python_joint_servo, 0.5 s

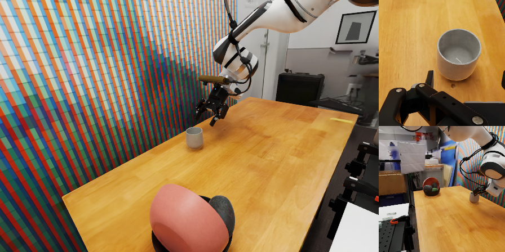R joints 6 52 -3 -80 60 116 57, 710 207 91, -1 74 -67, 100 1 0, 87. Camera 188 685 424, 71 -55 -44, -64 -76 -8
arm.servo_j([0.106, 0.915, -0.061, -1.390, 1.045, 2.030, 0.998])
arm.gripper.move(0.087)

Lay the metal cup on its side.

arm.servo_j([0.130, 0.965, -0.020, -1.383, 1.061, 2.099, 0.990])
